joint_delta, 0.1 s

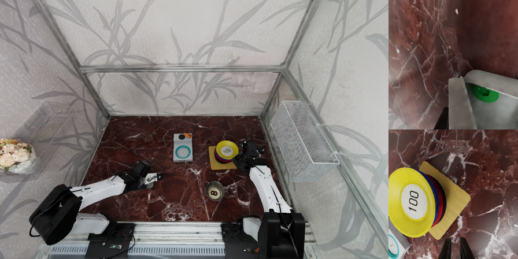R joints 0 70 48 -39 0 54, 296 -311 121, 48 0 -88, -72 -58 -39, 12. L joints -33 79 31 -19 -21 51, 257 211 26, 49 12 -86, -85 -15 -51, 13. Camera -107 -85 905, 63 1 -78, 1 -100 -1

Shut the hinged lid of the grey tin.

R500500500500500500499 L461496451601428477496
